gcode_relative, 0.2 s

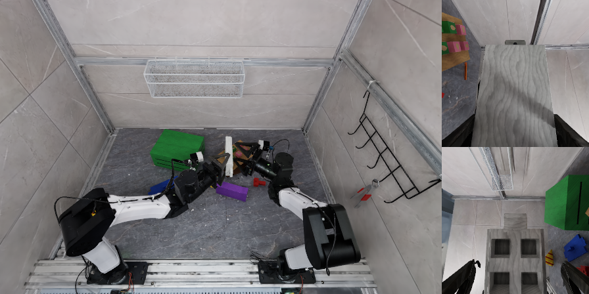R 366 -131 253, 58 81 3, 3 2 -100, 92. L 316 -85 254, 71 -71 1, -3 -1 100, 78. Camera -138 -54 877, 65 -1 -76, -1 -100 1

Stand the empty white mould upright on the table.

T1 G91 G1 X0.2 Y0.0 Z-0.6 A-0.2 B0.1 C0.3 S92.0
T2 G91 G1 X0.6 Y0.2 Z0.3 A0.0 B0.0 C0.0 S71.1
